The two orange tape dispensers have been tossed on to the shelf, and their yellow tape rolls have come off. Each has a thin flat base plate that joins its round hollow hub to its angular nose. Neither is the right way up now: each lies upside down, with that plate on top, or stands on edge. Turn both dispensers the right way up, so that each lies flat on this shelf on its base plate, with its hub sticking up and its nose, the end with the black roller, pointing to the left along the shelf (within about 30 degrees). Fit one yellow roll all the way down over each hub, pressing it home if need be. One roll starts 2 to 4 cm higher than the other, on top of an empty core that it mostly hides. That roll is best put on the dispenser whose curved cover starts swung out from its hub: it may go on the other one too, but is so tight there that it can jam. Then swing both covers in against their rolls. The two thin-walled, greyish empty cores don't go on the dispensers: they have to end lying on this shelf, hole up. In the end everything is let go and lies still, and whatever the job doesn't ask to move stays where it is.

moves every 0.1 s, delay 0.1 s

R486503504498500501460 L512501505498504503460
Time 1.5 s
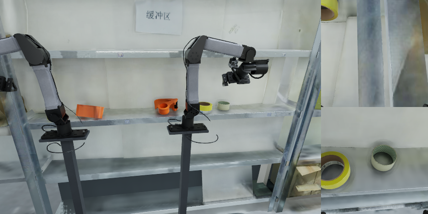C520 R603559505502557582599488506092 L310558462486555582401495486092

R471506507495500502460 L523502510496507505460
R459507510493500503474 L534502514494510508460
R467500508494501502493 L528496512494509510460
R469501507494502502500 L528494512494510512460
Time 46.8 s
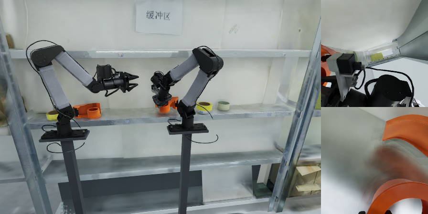C520 R499599520483577561585480549019 L468555507582498557517405474045

R480457494501500528490
R478460495500500529490
R477461496499499530490
R476461497498499531490
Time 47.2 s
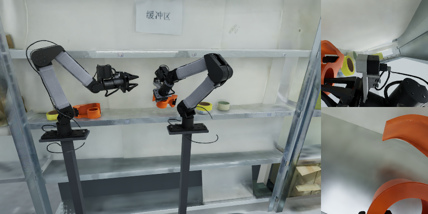C520 R495589517465570562587500549019 L468555507582498557517405474045

R475461498497499532490
R473462498496498533490
R472461499496498533490
R471459501496498534490
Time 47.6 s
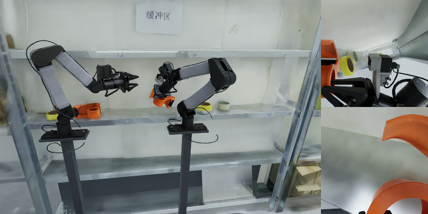C520 R491583515450564558585524547019 L468555507582498557517405474045

R471458502496497535490
R474458502496497535490
R475458502496497535490
R477457501495496535490
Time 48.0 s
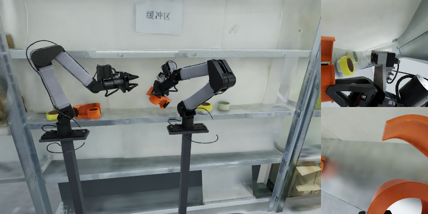C520 R487577515436555554577549541019 L468555507582498557517405474045

R479456501495496535490
R483456501494496534490
R485456501494496534490
R488457501493496533490
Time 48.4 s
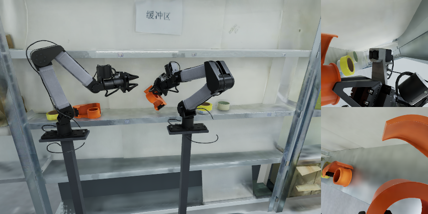C520 R484573515425543549562572531018 L468555507582499557517405474045

R490459501493496532490
R491460501492495530490
R492462502491495529490
R493464503489494528490
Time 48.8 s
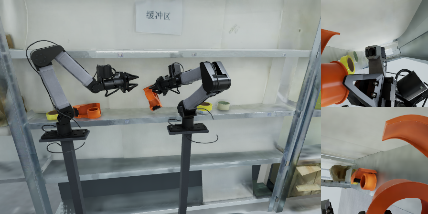C520 R484568516417531547543589517018 L468556507582499557517405474045

R494467504488494527490
R495471504486493525490
R496471503486492524490
R497468502487491524490
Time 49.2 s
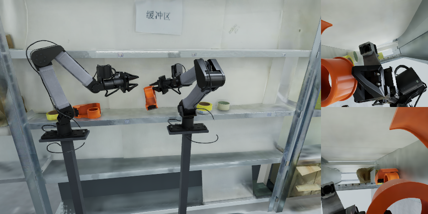C520 R484565519412521543523597498018 L468556507582499557517405474045

R498468501488490523490
R499465499489487523490
R500464496489485522490
R499469494495486517490
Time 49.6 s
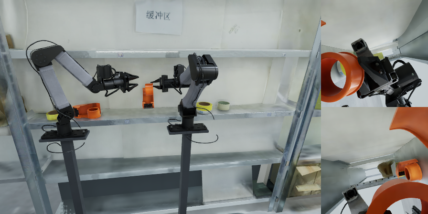C520 R485562522408512537503598478018 L468556507582499557517405474045

R497474491500489511490
R496479490504491506490
R497484493505494504490
R498486495505495503490
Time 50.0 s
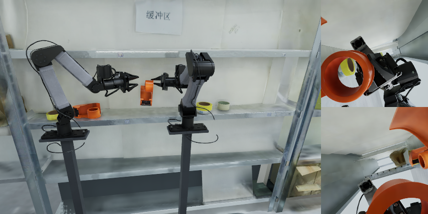C520 R485557521405504530495596471018 L468556507582499557517405474045

R498487496506496503490
R499489497505497502490
R500493499504498501490
R500496500
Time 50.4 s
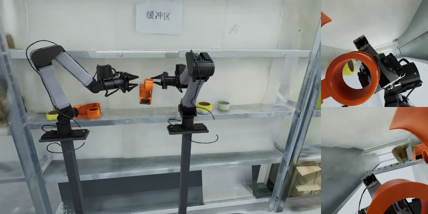C520 R485555520404501527494597474018 L468556507582499557517405474045

R500498502
R500499502
R500499502
R500498502
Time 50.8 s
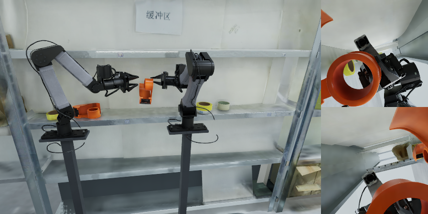C520 R485555519403501526494597475018 L468556507582499557517405474045

R500498502
R500498502
R500498501
R500498501
R500498502
R500498501
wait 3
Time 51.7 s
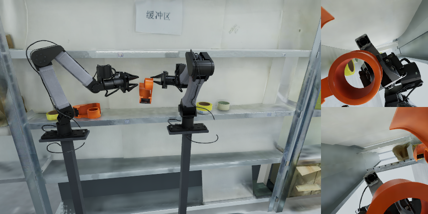C520 R485554520403500526494597476018 L468556507582499557517405474045

hold
L507499504
L515498508500500498500
L518498510
L515496510
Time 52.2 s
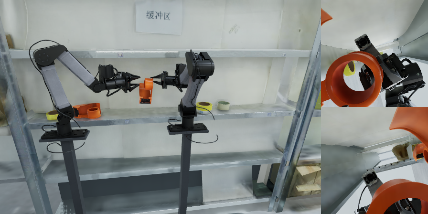C520 R485554520403501526494597475018 L471557508582500557518405475045

L512491510501499496500
L511486510502499495500
L511488510502499496500
L509490508502499496500
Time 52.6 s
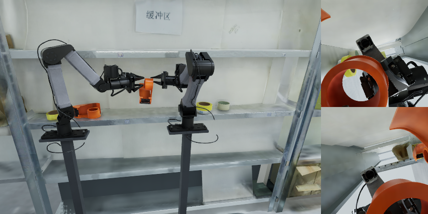C520 R485554520403501526494597475018 L476557511582501557518405476045

L507491507502499497500
L506492506502499497500
L506491506502499497500
L507493506502499497500
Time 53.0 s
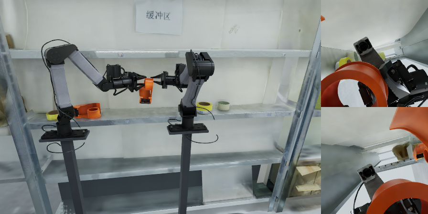C520 R485554520403501526494597475018 L479557513582501557518405476045

L506493506502499497500
L503494504502499497500
L501493502502499497500
L500492501502499497500
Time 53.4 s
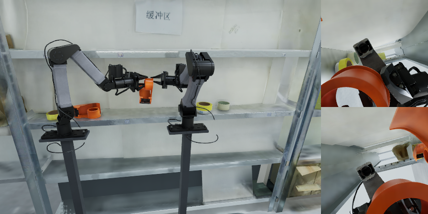C520 R485554520403501526494597475018 L481557515582501557518405476045

L500492501502499497500
L500491501502499497500
L499492502502499497500
L499492501502499497500
L499494501
L500497501
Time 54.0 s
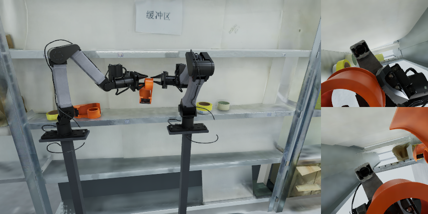C520 R485554520403501526494597475018 L481556515582499557516405475045

hold
hold
hold
hold
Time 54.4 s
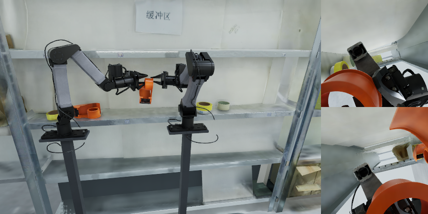C520 R485554520403501526494597475018 L481555515582498558515405474045

L500501500500500500460
L500501500500500500460
L500500500500500500476
L500500500500500501488
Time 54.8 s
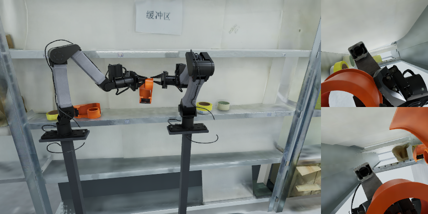C520 R485554520404501526494597477018 L481555515582498558515404475013

L500501500500500501488
L500501500500500501488
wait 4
R500501500499500500528
R500501500499500500528
R500501500499500500522
L500497499
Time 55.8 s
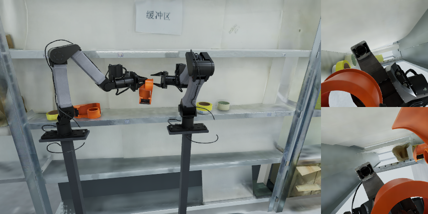C520 R485554520404501526494597476045 L481556515582499558516404476013

L500495499
L500495499
L500495500
L500495500
R510501497 L499495500
R519501495 L499495500
R527502491 L499495500
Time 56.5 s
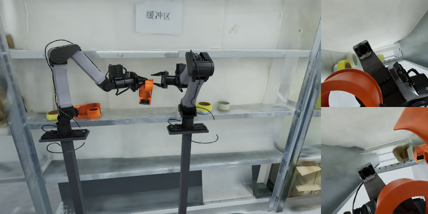C520 R487553521404500528493597477045 L481556515582500558517404476013

R528505484498496500500 L499495500
R531508490500500498506 L500495500
R533510497502504497506 L500495500
R522511498502503497500 L500495500
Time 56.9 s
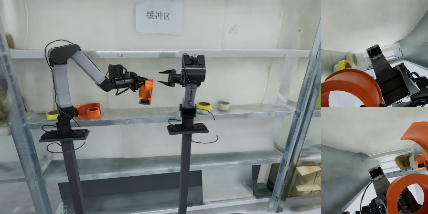C520 R498551522407499536492598482049 L481556515582500558517404476013

R523509500504505496500 L505503497502500507490
R528506502507508494500 L510510494502499515490
R523504501507506495500 L510511494501499515490
R526502501508507494500 L508520493500499520490
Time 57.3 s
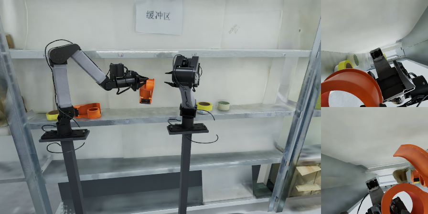C520 R509552525413501549494599487051 L483556514582502557521406473013

R528504499509508493500 L506526494499498525490
R523504499507507495500 L502522495499498521490
R522505496508507493500 L502521494499498523490
R523508494509508491500 L501524493499497526490
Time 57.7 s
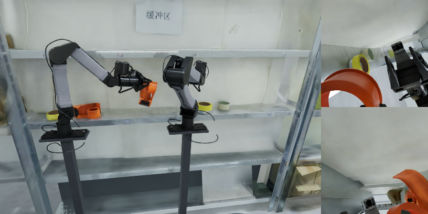C520 R519552527420502561500600495051 L487560512580515558537411472013

R525514495510510488500 L502526494499497530490
R519521494510508485500 L502528493499497532490
R507528495508501483500 L499534496499497535490
R502532499506498480500 L496543498498497538490
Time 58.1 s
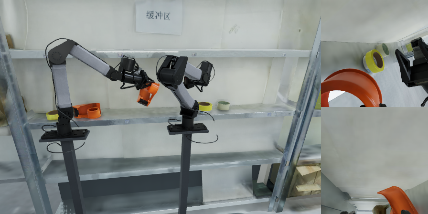C520 R527554527430506571514599505051 L491559510575529559554421470013

R504533502503498478500 L495554500496498540490
R507532502502499475500 L492563501494498542490
R509527498500500473500 L489567502493499542490
R509522494499500473500 L487567503492499541490
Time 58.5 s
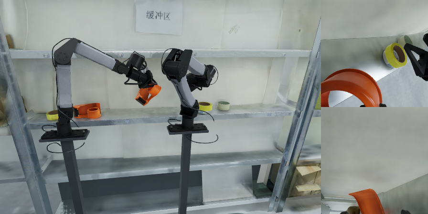C520 R531561530433519572535593508051 L494564511564548560573438470013

R507521487495499474500 L484567505491500541490
R505522482492498475500 L482568506490501540490
R502523477489497476500 L479570509489501540490
R499523473487495477500 L475571511488501540490
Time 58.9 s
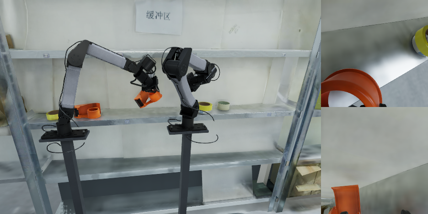C520 R534566528443538572561579506051 L497575514550567556587460471013

R498523470486494478500 L472572514487501541490
R499522470486493478500 L467572517487501540490
R497518476488494485500 L465559510488500533490
R500519477488494485500 L463554502489500529490
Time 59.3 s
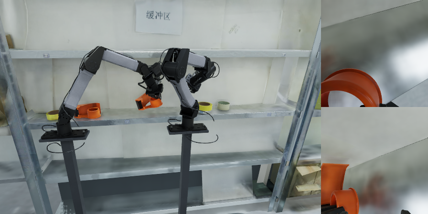C520 R536571522453559566578562500051 L499589520532581549594481470013

R502519478488492484500 L464549498490500525490
R508521482487491481500 L470546497492499520490
R513521486487491479500 L471546496493499517490
R521523494487491478500 L471540496494498516490
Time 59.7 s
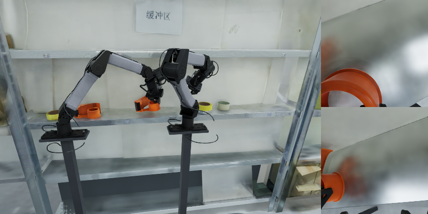C520 R539575518464573558589546499051 L497596521524586546595490469013

R528524501488492478500 L471535496494498514490
R534524511490494478500 L471534496494497514490
R537522518493495479500 L472534496494497514490
R534517520496495481500 L471534496494497514490
